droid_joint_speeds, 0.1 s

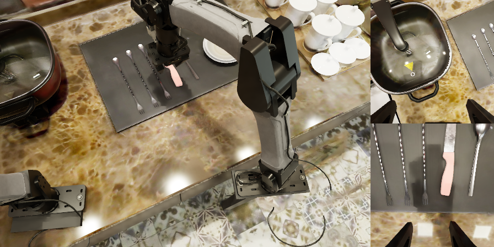R joints 39 118 108 -72 2 16, 336 -44 131, 12 6 -99, 38 -92 -1, 50. L joints 12 77 100 -85 6 12, 277 355 315, 46 1 -89, -2 -100 -2, 92. Camera -107 -54 713, 40 -4 -91, -9 -100 0

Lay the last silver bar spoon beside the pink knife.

[0.00, -0.01, -0.01, 0.02, 0.00, 0.00, 0.46, 0.00, 0.00, 0.00, 0.00, 0.00, 0.00, 0.00]
